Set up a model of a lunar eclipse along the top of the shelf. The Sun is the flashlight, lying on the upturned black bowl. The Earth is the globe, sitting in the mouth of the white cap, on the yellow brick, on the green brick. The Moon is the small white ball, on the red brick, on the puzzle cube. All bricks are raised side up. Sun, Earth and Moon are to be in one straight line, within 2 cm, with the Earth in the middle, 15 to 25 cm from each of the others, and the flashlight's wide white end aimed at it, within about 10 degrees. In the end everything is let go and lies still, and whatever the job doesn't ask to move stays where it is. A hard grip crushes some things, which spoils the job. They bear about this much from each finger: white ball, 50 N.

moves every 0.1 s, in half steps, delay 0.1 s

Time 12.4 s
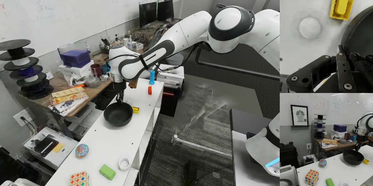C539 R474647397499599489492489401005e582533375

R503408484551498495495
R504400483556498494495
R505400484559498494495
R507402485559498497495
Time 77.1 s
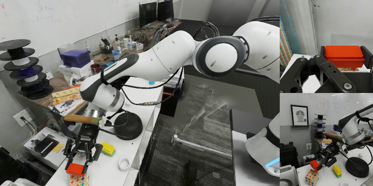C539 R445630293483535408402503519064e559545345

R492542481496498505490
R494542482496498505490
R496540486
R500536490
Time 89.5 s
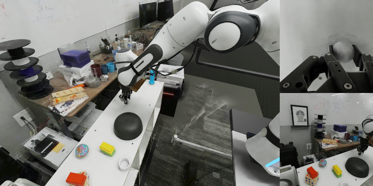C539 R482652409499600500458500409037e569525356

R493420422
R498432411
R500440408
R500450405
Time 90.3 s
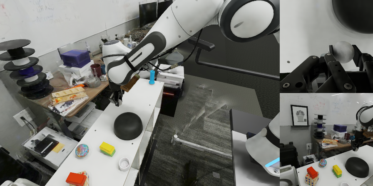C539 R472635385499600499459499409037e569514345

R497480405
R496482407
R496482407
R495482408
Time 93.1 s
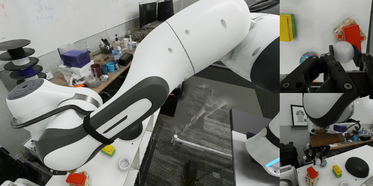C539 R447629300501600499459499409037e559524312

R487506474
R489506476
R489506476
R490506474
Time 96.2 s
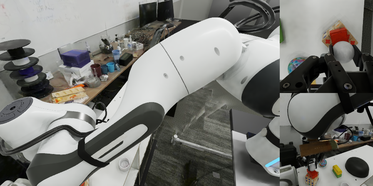C539 R444635293501600501457501410037e557533308

R493506499
R496510499
R497510500
R497506500
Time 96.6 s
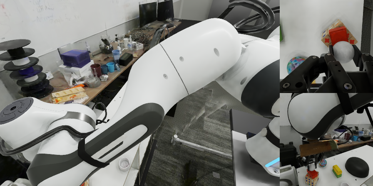C539 R444636293501600501457501410037e557533308

hold
hold
R498500499499500502514
hold
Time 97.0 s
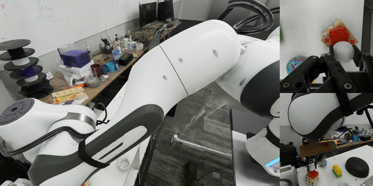C539 R443636293500600501457501410037e557533308

R501502498497500500529
R503502500498500499521
R507478501498500499512
R513454500
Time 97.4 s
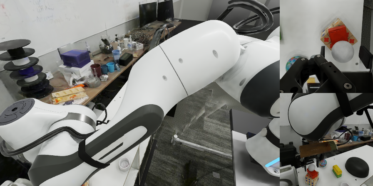C539 R443636293500600501457501410066e557532308

R526430506498500499516
R541412510498500499516
R572434522498498496514
R597462533
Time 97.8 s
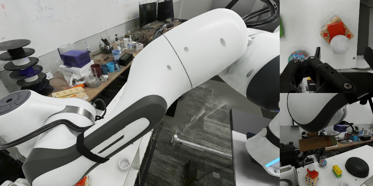C539 R443628294498600501457500410082e559527309

R615490542
R626506545
R628504545
R631498542
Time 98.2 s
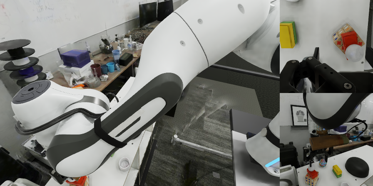C539 R454629300499600501456500410081e564515311

R626504538
R622514534
R616528532
R607538530
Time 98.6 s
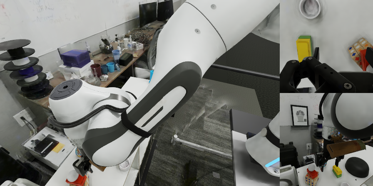C539 R466632305500600501456500410081e568507314

R583526521
R573520518
R563514515
R560512512
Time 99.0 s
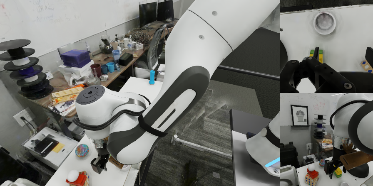C539 R476639309500600501456501410081e570504315

R555508511
R549506509
R542502508
R539498506
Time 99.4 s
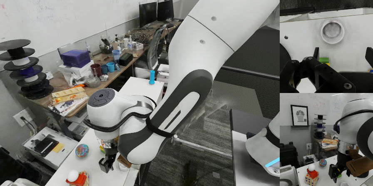C539 R480643311500600501456501410081e571503316

R536498506
R535496505
R535496505
R532496505
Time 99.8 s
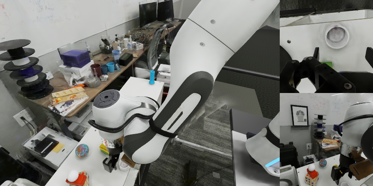C539 R483645312500600501456501410081e571503316

R529492503
R524488502
R521486499
R520484498
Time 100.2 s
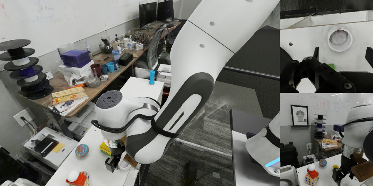C539 R484646312500600501456501410081e572503316

R520484498
R518486500
R514490499
R508494496
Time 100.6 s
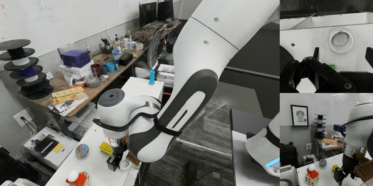C539 R486644313500600501458501409081e573501317

R502500494
R499502494
R497504495
R497504497
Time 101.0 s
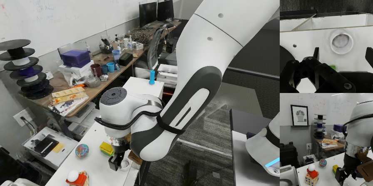C539 R487644312500600500458500409081e574500317

R496504499
R496504499
R496504499
R496504499
R496504499
R496504499
R497528497
R497550495
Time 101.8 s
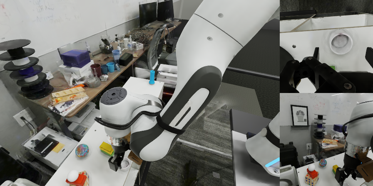C539 R487644312500600500458500409081e573500317

R497566495
R495574496
R493562497
R488548498
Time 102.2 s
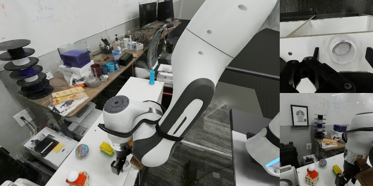C539 R489654312500600499458499409081e570505317

R486526499
R486512499
R487502500
R490500500
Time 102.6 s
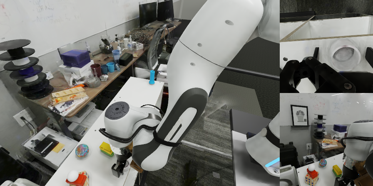C539 R488657312500600499458499409081e568508317

R491500498502502501489
R493502499503502500489
R497504500501502498477
R498504499501502498486
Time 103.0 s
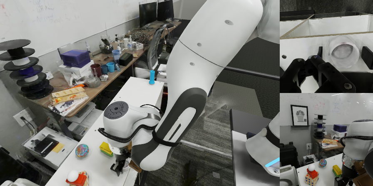C539 R487657311500600499458499409069e568508317

R500504500501502498479
R503502500501502498490
R503500500501502498477
R503498503501502498484
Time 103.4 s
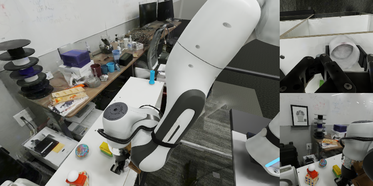C539 R486657311500600499458499409049e567509316

R502476504501500498485
R501456506501500498485
R493434512
R486416517
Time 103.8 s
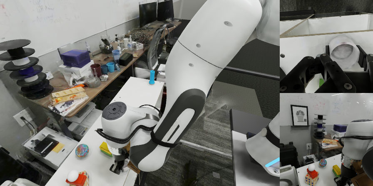C539 R485655311500600500457500410048e568507316

R479408526
R474410533
R470416537
R467424540
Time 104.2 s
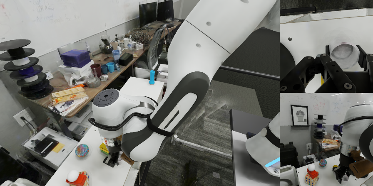C539 R481644314500600501456500410048e571504317

R459442544
R454458547
R467476538
R467498535
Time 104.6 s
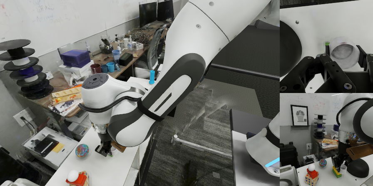C539 R474635321500600501455501411048e571503319

R469516529497494500490
R467524528497494500490
R469524526498494499490
R473520524
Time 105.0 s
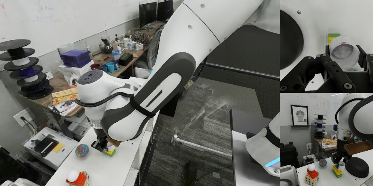C539 R470637324500600501455501411048e569506320

R475514521
R479512519497494500490
R481510520496496499490
R482510519496496499490
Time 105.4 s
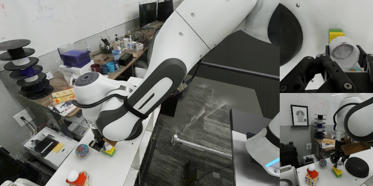C539 R467639326500600501455501411048e567509321

R482508519496494499490
R487506516497494500490
R491504511497494500490
R497502507
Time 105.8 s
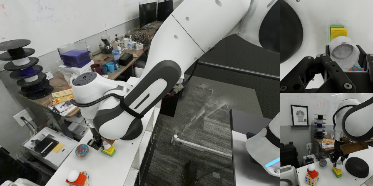C539 R465640327500600501455501411048e566511322

R498500506
R499500507
R499500507
R499500507
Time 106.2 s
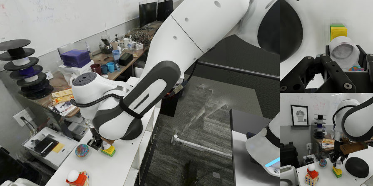C539 R465640328500600501457501410048e566511322

hold
hold
R501500496
R499500494
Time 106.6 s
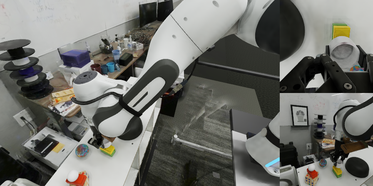C539 R465640329500600500458500409048e566511323

R501500496
hold
hold
hold
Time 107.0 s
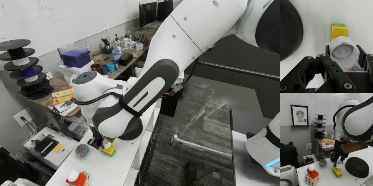C539 R465640328500600500458500409048e565512323

hold
R499510502
R497518500
R496526499
R493532499
R493524499
R492514501
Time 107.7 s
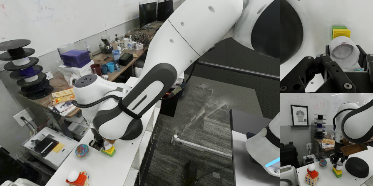C539 R466644328501600500458500409048e564513323

R490506500
R490500500
R490504500
R492508501
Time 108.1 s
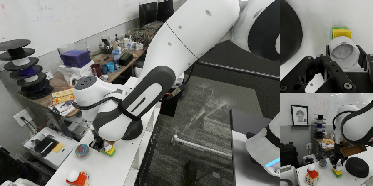C539 R465644328501600500458500409048e564514323

R494510501
R496508499
R496506499500502503514
R497504500
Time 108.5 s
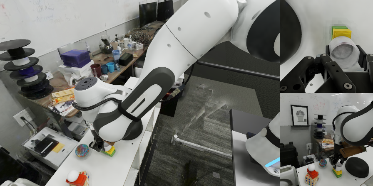C539 R465645328501600500458500409048e564515323

R497502500502500501528
R497502500502500501520
R503478500500500500511
R507454501
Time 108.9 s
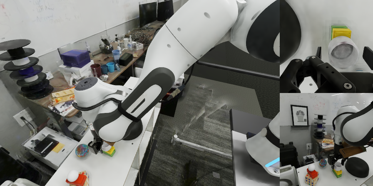C539 R464645328500600500458500409076e564514323

R501430498502500504511
R500412497503500505511
R478432492508500512512
R459460490510500516500
